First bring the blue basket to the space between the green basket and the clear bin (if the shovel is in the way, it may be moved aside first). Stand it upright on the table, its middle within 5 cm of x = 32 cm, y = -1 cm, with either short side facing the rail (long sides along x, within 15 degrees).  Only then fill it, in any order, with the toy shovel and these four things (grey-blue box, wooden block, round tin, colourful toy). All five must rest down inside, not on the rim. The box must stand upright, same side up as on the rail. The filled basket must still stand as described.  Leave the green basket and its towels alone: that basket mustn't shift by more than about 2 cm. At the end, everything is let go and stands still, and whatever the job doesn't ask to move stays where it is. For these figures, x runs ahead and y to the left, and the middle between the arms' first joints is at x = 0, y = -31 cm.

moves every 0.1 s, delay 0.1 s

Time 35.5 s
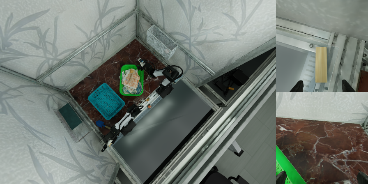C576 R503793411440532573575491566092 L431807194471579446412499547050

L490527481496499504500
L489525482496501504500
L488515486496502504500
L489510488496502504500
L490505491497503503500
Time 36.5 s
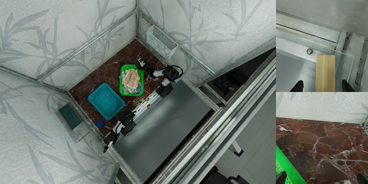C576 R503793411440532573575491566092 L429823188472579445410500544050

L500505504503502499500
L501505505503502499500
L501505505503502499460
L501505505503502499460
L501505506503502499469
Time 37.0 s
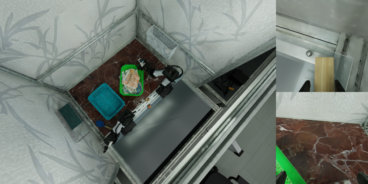C576 R503793411440532573575491566092 L429823188472578444411500545028

L501505506503502499476
L502505505503502498476
L502505505503502498476
L505492506503501498490
L509480506503501499490
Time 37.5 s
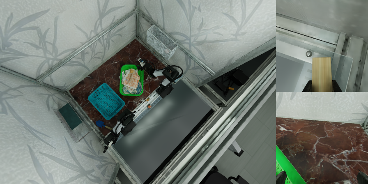C576 R503793411440532573575491566092 L429823188472578445411500546024

L512469506
L510459501
L504467498
L502480498
L501490498
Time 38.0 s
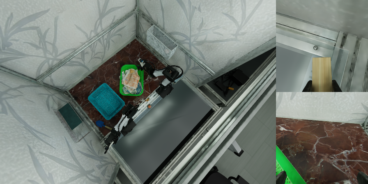C576 R503793411440532573575491566092 L433814191471580448411498546024

L499490495
L496486491495499501490
L495485489494499502490
L495485489494499502490
L497488491495499502490
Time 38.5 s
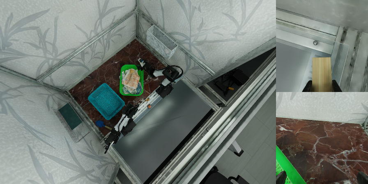C576 R503793411440532573575491566092 L433814192472582450412498547024

L498493494496499501490
L498496496
L499497496
L499498497
L499499499
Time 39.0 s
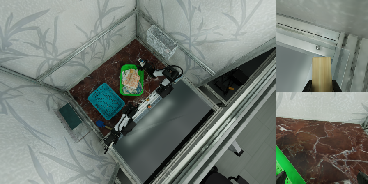C576 R503793411440532573575491566092 L433812190472580447411500546024

hold
hold
hold
L491495512499508500490
L483491523498516500490
L474485538496527501490
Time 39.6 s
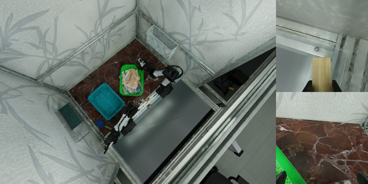C576 R503793411440532573575491566092 L431811191470579447413500549024

L472483547496532500490
L474485554496536498490
L477486557497537498490
L483487558497537497490
L486484558497537498490
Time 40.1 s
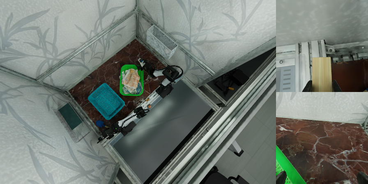C576 R503793411440532573575491566092 L418801209444571458443503582024

L489480558496538499490
L491478558497538500490
L494478560497539501490
L497479562498539500490
L500483565499540499490
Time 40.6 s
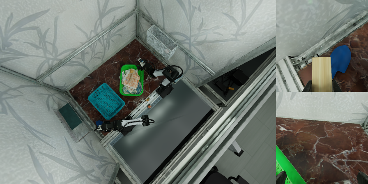C576 R503793411440532573575491566092 L411790232427567487490508599024

L502486566500540498490
L505496567500539495490
L508503568500539493490
L510510571500539492490
L510512573501539493490
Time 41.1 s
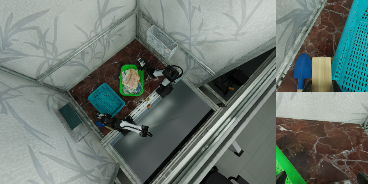C576 R503793411440532573575491566092 L412786258433570524542508591024

L509514577502538494490
L508514580504538496490
L506515583505537499490
L505516584507536502490
L508524577506534503490
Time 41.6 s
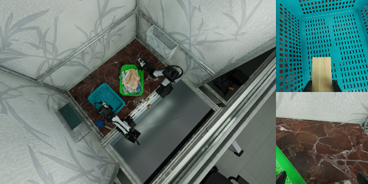C576 R503793411440532573575491566092 L416798287462579548580502560024

L511531569505532503490
L509534551505524504490
L508537535505518503490
L509538514503511501490
L513541500500507497490
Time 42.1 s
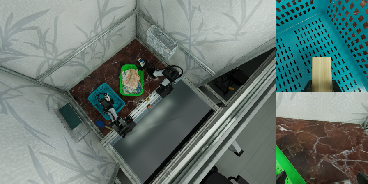C576 R503793411440532573575491566092 L419814307479580557594501533024

L513528498500505497490
L511515499501504498490
L509505502502504499490
L509504500501504498490
L511506498500504497490
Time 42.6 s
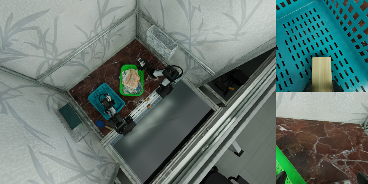C576 R503793411440532573575491566092 L419821307480580557595502531024

L511507497500503497490
L510507497500503497490
L508505498500502498490
L504501500
hold
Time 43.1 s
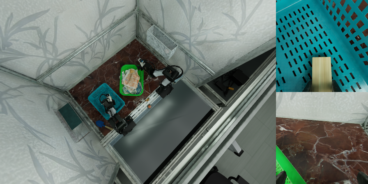C576 R503793411440532573575491566092 L422822306483580558596500528024

hold
hold
hold
L500500499499500500520
L499500500499500500520
L499500500500500500518
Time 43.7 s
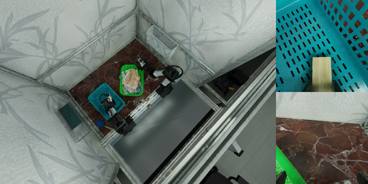C576 R503793411440532573575491566092 L422822306484580558596499528034

hold
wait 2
L499486500
L499471500
L502449497498501502500
L504432494496502504500
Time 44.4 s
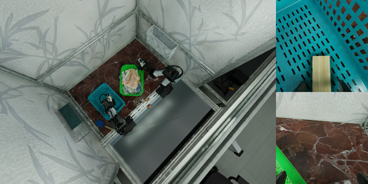C576 R503793411440532573575491566092 L422819306484580558596499527043

L522431482490507505500
L538439470483511504500
L561460464477517501500
L574475464474521498500
L583493467472524496506
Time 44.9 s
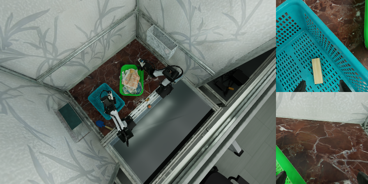C576 R503793411440532573575491566092 L430790307484579559598509515043

L584501470472524496506
L581506472473523498509
L577509476475521499506
L573511478477519502508
L571512481479518503506
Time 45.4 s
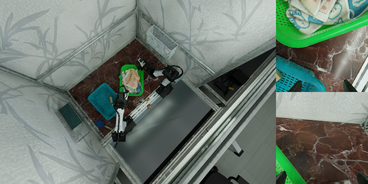C576 R503793411440532573575491566092 L472789301510594532593502464055

L570513484481517506507
L569514487483515507505
L569518492486515509500
L567520497489514510500
L562526509492513510500
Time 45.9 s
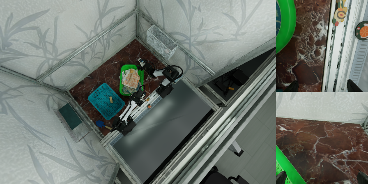C576 R503793411440532573575491566092 L506796296512599505575494434064

L558531520495512511500
L544532528498508510500
L533530531501507510500
L513516520502503507500
L501505510502502506500
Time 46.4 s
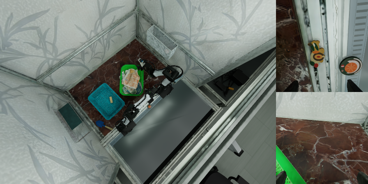C576 R503793411440532573575491566092 L530810305504600497564496423064

L493498501501501505500
L493496500500500505500
L493496499500500504500
L493497498500500505500
L492499497499500505500
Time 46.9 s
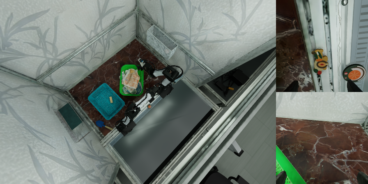C576 R503793411440532573575491566092 L531810308503600499563498423064

L494500497499500504500
L496500498
L498501499
L499502499
hold
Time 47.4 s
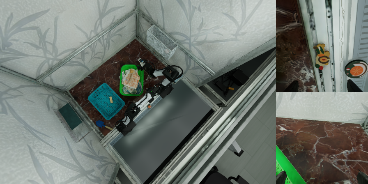C576 R503793411440532573575491566092 L529810307499600499563500422064

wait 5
L501515502502501498500
L501529504503503496500
L497538501502503498500
L496537500501503499500
L498529502
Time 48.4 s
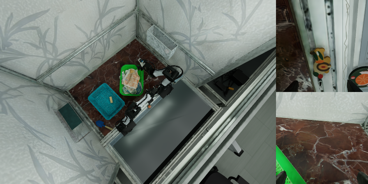C576 R503793411440532573575491566092 L528818306499600498562500421064

L498523502501501499500
L498517502
L498513502
L496511500499500500500
L496509499
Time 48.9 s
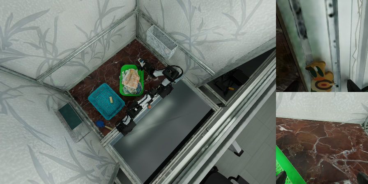C576 R503793411440532573575491566092 L529825306499600500561500421064

L495509498
L495509497
L495509497
L496509497
L496509497
L496509497
L495509497498500501460
L495509498498500501460
L495509496498500500460
L495508496498500501468
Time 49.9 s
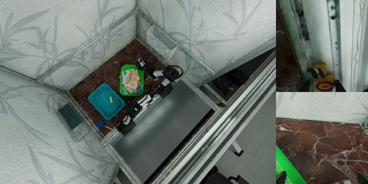C576 R503793411440532573575491566092 L529825306499600501561501421032

L495508495497500501468
L495508495497500501468
L496495491
L497481488
L498469486
L499457484
L503459490
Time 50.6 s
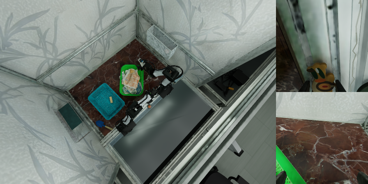C576 R503793411440532573575491566092 L527824304496600498560500420032

L504467495502499497490
L501478497501499497490
L500485497
L501486498
L502486499501499498490
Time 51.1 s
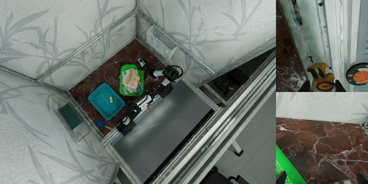C576 R503793411440532573575491566092 L528818302496600497560500420032

L502487500502499498490
L502490501
L502494501
L502498501
hold
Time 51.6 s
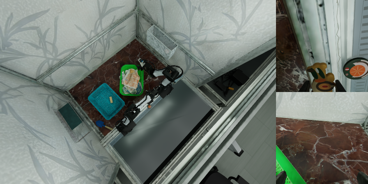C576 R503793411440532573575491566092 L528814302498600499560500420032

hold
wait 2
L484491496497501500490
L469481491495502500490
L448468485492503500490
L431461480490504501490
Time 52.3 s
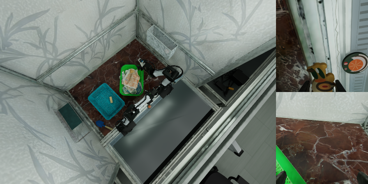C576 R503793411440532573575491566092 L525810301500600498560498420032

L421463478489504502490
L419467477489505503490
L417474481490504503490
L417477485491504503490
L416483490492503503490
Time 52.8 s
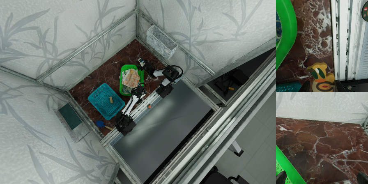C576 R503793411440532573575491566092 L495793299501600493563494423032

L416487494494502503490
L416492498495502504490
L416493502497502504490
L417496504499503503490
L416501504499503503490
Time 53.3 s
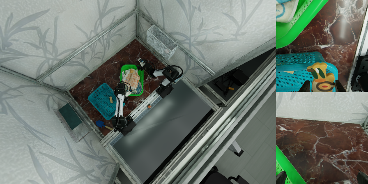C576 R503793411440532573575491566092 L461787300500600491571494430032

L417511504498504502490
L417518506498505501490
L418525509500505501490
L417529511502505501490
L416535514505506503490
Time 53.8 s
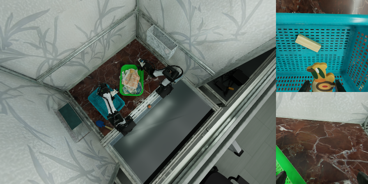C576 R503793411440532573575491566092 L428789302499600492576496435032

L413540518508506504490
L419549516508507503490
L425555514507507502490
L447558510505507500490
L465558508504507499490
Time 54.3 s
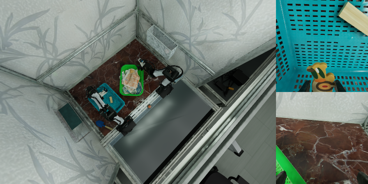C576 R503793411440532573575491566092 L397805304496600498575501434032

L486552503502506498490
L500550496499504496490
L504538493498503495490
L503527494499502496490
L501517496500501497490
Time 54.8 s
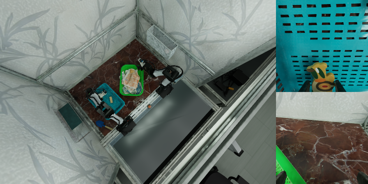C576 R503793411440532573575491566092 L392820305497600499572501431032

L502515495499501497490
L502514494499501497490
L503514493499501496490
L503513494498501496490
L502510495498500497490
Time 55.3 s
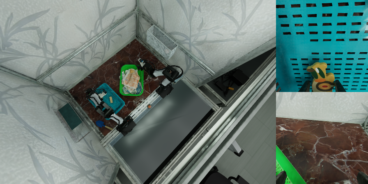C576 R503793411440532573575491566092 L392822305498600500572501431032

L502505498
hold
hold
hold
L500499500500500500516
L500499500500500500516
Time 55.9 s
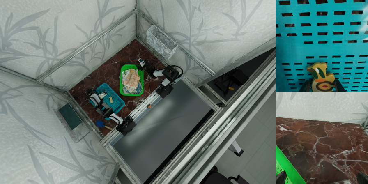C576 R503793411440532573575491566092 L392824304500600498572499430032

L500499500500500500515
hold
hold
hold
L500482500
L500465500
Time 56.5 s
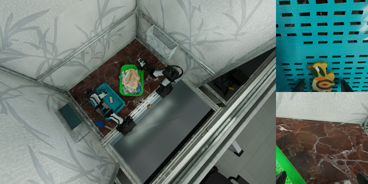C576 R503793411440532573575491566092 L392824304500600498572499430047

L516448501500504502500
L532435502500508504500
L554433499498512505500
L568438497496515505500
L575453491494516503500
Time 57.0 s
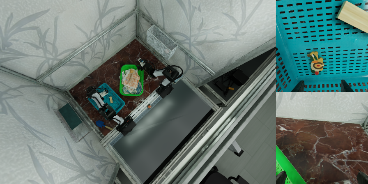C576 R503793411440532573575491566092 L399808306498600499568501426047

L575462486493515502500
L575469484494515502500
L575473483495515502500
L576478482496516502509
L575481481497516502509
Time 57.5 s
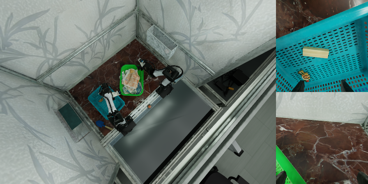C576 R503793411440532573575491566092 L431793305496600496545498410047

L575488480497517502512
L574493479497517501508
L574500479497517500511
L573505479497517500507
L573510480497517499510
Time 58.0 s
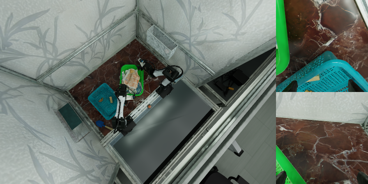C576 R503793411440532573575491566092 L468790298494600494510494401068

L573512481498516498507
L573517485499515498506
L575522488499515498500
L576526491501514498500
L577526494503513497500
